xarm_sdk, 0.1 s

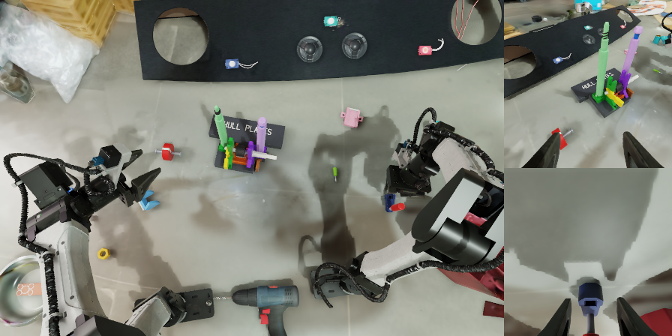R 210 -416 32, -19 5 -98, -29 -96 1, 43. L 327 220 225, 58 -74 -34, -79 -61 -1, 59. Camera 87 17 829, 30 -5 -95, -15 -99 0
right.set_servo_cartesian([209.7, -415.7, 32.2, 179.5, 11.1, -16.9])
right.set_gripper_position(391)
left.set_servo_cartesian([327.4, 219.8, 224.7, -178.7, -70.0, -53.4])
left.set_gripper_position(537)

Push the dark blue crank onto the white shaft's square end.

right.set_servo_cartesian([201.0, -410.5, 15.5, 180.2, 12.3, -17.2])
right.set_gripper_position(401)
left.set_servo_cartesian([327.3, 219.7, 224.5, -178.8, -70.0, -53.3])
left.set_gripper_position(544)
